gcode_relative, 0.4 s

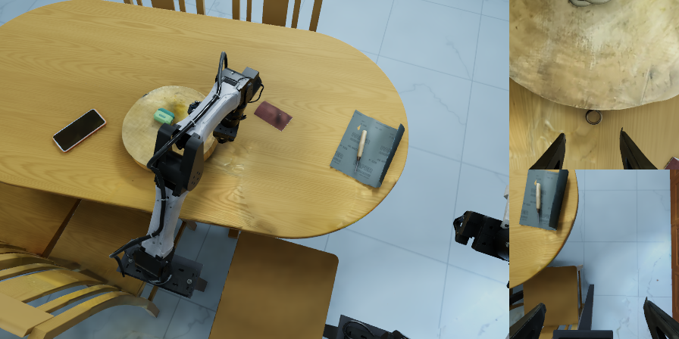R 279 -353 306, 47 1 -88, 0 -100 -1, 92. L 431 284 70, -6 27 -96, 99 16 -2, 49. Camera -4 32 967, 36 12 -92, 32 -95 0

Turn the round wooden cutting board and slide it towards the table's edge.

T2 G91 G1 X-2.6 Y4.6 Z-31.9 A-0.1 B-0.1 C-0.1 S48.8
